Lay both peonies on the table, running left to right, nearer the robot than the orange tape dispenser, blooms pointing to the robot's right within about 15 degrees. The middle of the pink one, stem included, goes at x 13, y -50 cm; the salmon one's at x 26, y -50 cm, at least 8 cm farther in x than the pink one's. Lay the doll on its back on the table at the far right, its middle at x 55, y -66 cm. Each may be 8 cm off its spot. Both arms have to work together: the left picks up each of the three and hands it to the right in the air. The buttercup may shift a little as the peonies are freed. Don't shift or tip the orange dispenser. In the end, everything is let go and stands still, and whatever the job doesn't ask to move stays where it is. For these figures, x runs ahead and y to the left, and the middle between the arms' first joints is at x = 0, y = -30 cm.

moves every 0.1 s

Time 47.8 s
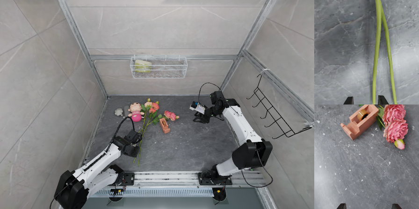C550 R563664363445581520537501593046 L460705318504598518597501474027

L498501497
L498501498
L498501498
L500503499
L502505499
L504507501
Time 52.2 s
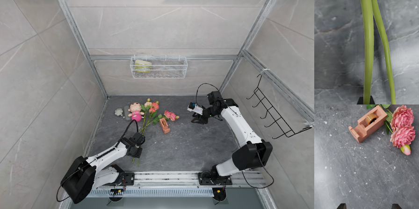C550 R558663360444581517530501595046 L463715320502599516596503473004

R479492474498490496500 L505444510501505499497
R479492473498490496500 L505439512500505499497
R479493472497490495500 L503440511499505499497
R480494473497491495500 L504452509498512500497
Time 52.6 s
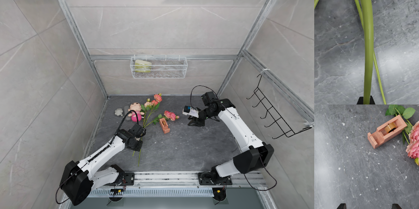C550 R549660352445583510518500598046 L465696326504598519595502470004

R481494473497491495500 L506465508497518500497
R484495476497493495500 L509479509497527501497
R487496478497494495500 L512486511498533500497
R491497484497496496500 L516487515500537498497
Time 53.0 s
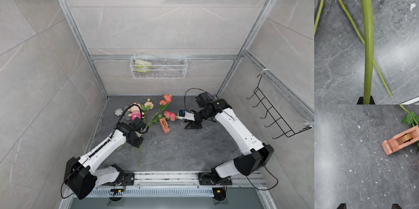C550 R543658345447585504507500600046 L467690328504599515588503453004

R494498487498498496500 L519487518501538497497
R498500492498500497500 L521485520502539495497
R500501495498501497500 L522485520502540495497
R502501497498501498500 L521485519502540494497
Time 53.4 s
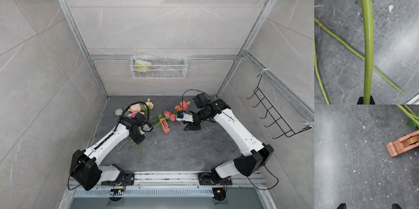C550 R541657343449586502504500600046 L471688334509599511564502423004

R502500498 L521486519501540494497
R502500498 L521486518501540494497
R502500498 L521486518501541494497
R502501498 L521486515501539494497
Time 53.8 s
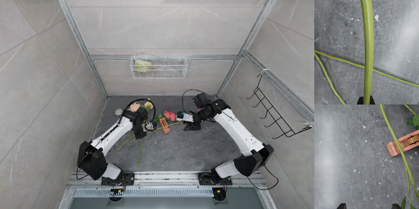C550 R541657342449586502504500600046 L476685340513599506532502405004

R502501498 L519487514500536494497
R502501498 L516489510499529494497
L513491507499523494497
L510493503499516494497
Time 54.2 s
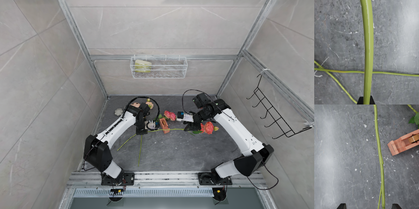C550 R541657342449586501504501600046 L479683343515599503508502400004

L508493502499512494497
L507494501499507495497
L507494502499505495497
L507495502499503495497
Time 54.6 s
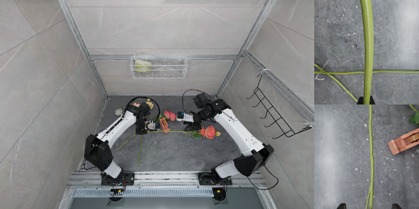C550 R541657342450586501505501600046 L479683343515599501500501400004

L507495502499502494497
L507495502499502494497
L507495502499502494497
L507495502499502494497
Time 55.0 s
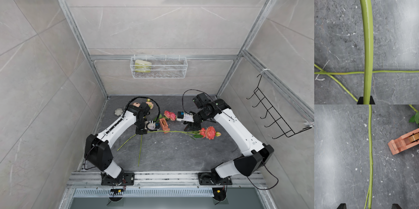C550 R541657342450586501505501600046 L479683343515599501499501400004

L507495502499502494497
L507495502499501494497
L507495502499501494497
L507495502499501494497
L507495502499501495497
L507495502499501495497
L507495502499501494497
L507495502499501494497
L507495502499501494497
L507495502499501495497
L507495502499501495497
L506495502499501495497
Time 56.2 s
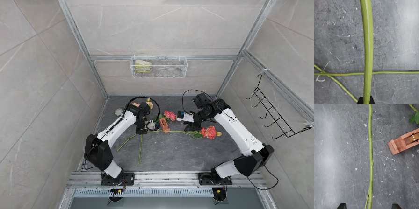C550 R541657342450586501505501600046 L480683344517599501499501400004

L505496502499501496497
L505496502499501496497
L505497502499501496497
L505497501499501496497
L505496501499501496497
L505497501499501496497
L505497501499501497497
L504497502500501497497
L504497502500501497497
R497507501 L504497502500501497497
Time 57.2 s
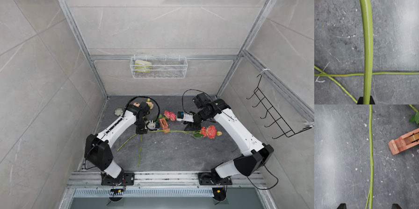C550 R541657342450586501505501600046 L480682344517598501499501400004

R495514502 L504497501499501497497
R490529503 L504497501499501497497
R487541502 L504497501500501497497
R485543503 L504497501500501497497
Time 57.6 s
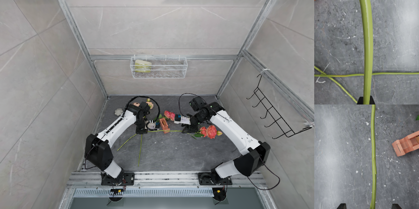C550 R539667342451587498504504600046 L480682344518598501499501400004

R484539506 L504497501500501497497
R486530508504501502500 L503497501499501497497
R487524508504501502500 L503497501
R491517506503501501500 L503497501
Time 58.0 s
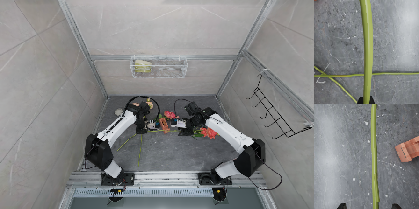C550 R535676342450587500504503600046 L480682344518598501498501400004

R493513504 L503498501
R497510502501501500460 L503498501
R499508500500501500460 L503498501
R501507499499501499476 L503498501
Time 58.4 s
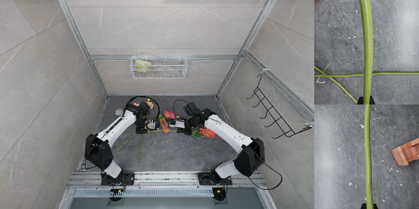C550 R533677344449586502505501600005 L480682344518598500499501400004

R501507498 L504498500
R501506498 L504498501
R501506498 L504498500
R501506498 L504498500
R501506498 L504498500500501498533
R501506498 L504498500500501498533
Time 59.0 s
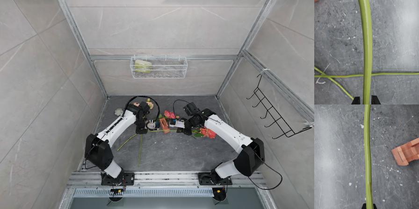C550 R533677344449586502505501600004 L480682344519598500498500400025

R501506498 L503498501500501498522
R501505498 L502498501
R501503499 L502498501
L501498501
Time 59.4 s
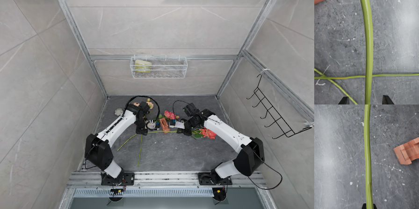C550 R534679343450587501505502600004 L481682344520598500498500400036

L499489501
R501500500 L497479501
R513505503 L486473499500495500500
R525510507 L474474494499490501500
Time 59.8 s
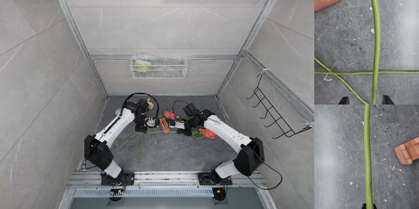C550 R535680343451587500505502600003 L479676345521598502500502400036

R544517511 L455493486497481502500
R556518515 L443505480498473502500
R561519515502497503498 L436517477499468502495
R560519513502495503498 L436523480499466502495
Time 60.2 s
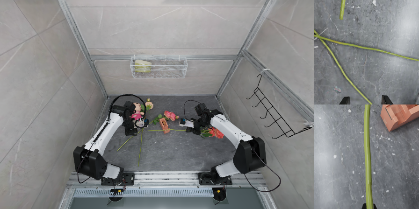C550 R554687351452588504511501599003 L462678339519598504527498404033

R552525509501493503498 L438526486501466503495
R544530506500492503498 L438527488501465503500
R525538500500492503498 L439528489502466504500
R511542500501494503498 L439527489502467504500
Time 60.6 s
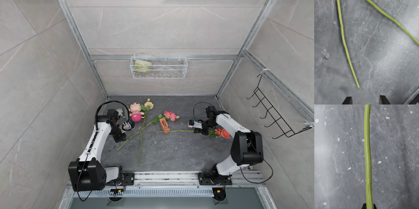C550 R569699353452588501509503600003 L442686334516598509561497421030

R501541500502495503498 L452533492502475504500
R498538503503497503498 L464539494502482504500
R498528506504498503498 L480539498502491504500
R498520507504499503498 L488534502503496504500
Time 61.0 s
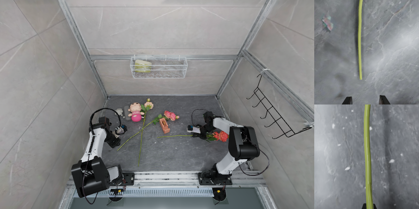C550 R569711352452588499506504600003 L432697330514599510576496435030

R498510507504499503527 L493523506504499504500
R500506504502500502527 L494516506503499504500
R501503501501500501530 L494510503502499503500
R501501499500500501512 L495508501
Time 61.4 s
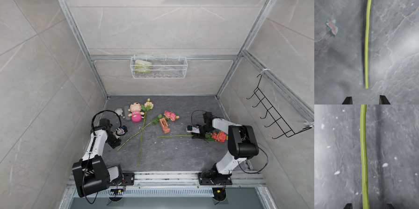C550 R568714354450587502505500600034 L431702332513598514576499435030

R500500497499500501506 L496507498
R501499496 L497506496
R503491496 L497506495
R506483496 L497506495498500502500
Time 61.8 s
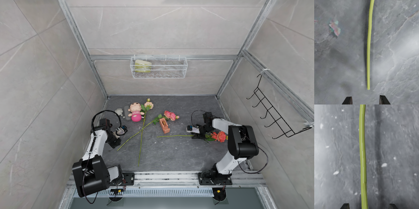C550 R569714354450587502505500600040 L431702333512598515576500435030

R505467498 L497506495498500502500
R505452502 L497506495498500502500
R499437507 L497506495498500502500
R495431506 L497506495498500502500
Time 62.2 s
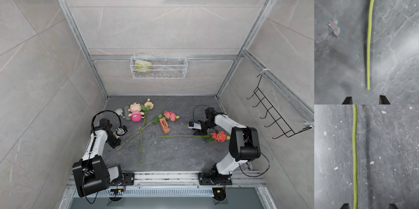C550 R569704357450587504505498600040 L431702333512598515576500435030

R494442501496500501500 L497505496
R494455495494501501500 L498503497
R495472488493501501500 L498502499
R496481487493501501500
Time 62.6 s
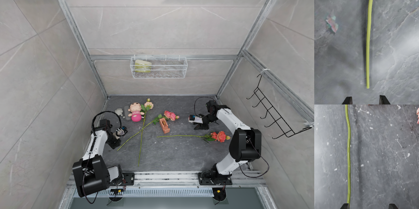C550 R568689361450587504504497600040 L431703332511598513576500435030

R498487489495501501500
R499488493497501501500
R499490495
R499490496
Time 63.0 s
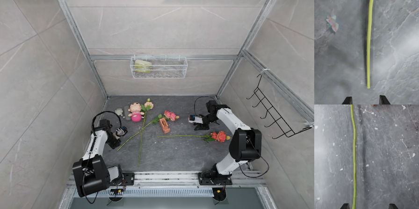C550 R568689359450587502504500600040 L430704332511599513576500435030

R499490496
R499490496
R499490497
R499490497
R499490497
R499490497
R499490497
R499491497
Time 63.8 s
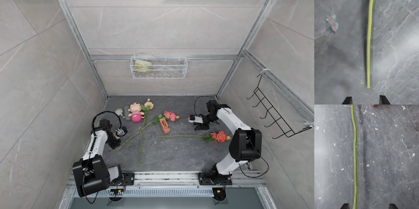C550 R568688359450587502505501600040 L430704332511599513576500435030

R499493497
R499495498
R499496499
R499496499
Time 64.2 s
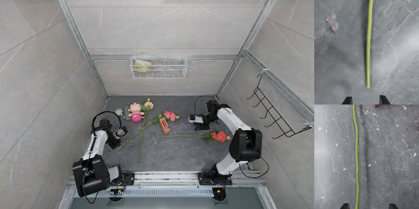C550 R568687358450587501505502600040 L430704332511599513576500435030

R499496500
R499496500
R499496500
R499496500
R499496500
R499496500
R499497500
R499498500
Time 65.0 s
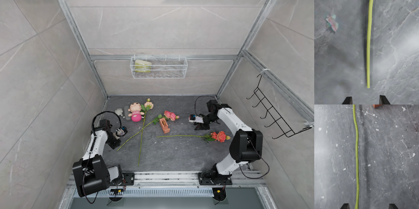C550 R568687358450587502505501600040 L430704332511599513576500435030

hold
hold
hold
L501503500
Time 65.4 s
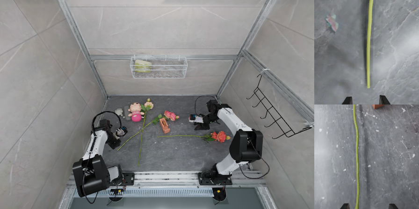C550 R568686358450586502505501600040 L430704332511599513576500435030

L502505501500499500500
L503508501
L504508503
L504507503
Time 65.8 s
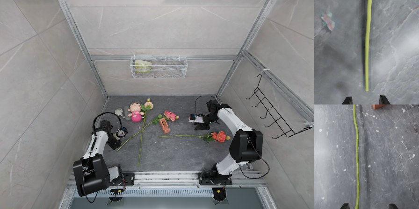C550 R568686358450586502505501600040 L431706331511599512576500435030

L504506504501498500500
L504507504
L504508504
L504508505
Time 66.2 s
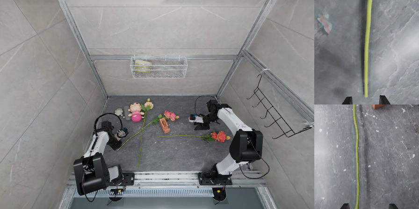C550 R568686358450586502505501600040 L431708331511599513577500436030

L504508505501498501500
L504507505
L504505504
L503505504
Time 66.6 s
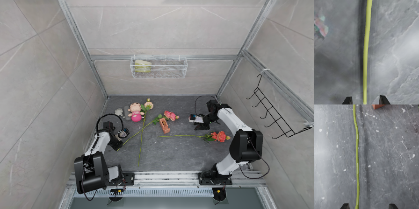C550 R568686358450586502505501600040 L432711332510599513578500437030

L503506505
L503508504
L503509504
L502508504
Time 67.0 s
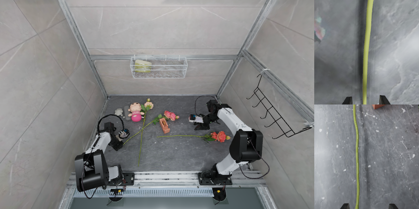C550 R568686358450586502505501600040 L432713332510599513578500437030

L502508505
L502505505
L503505504
L503506504
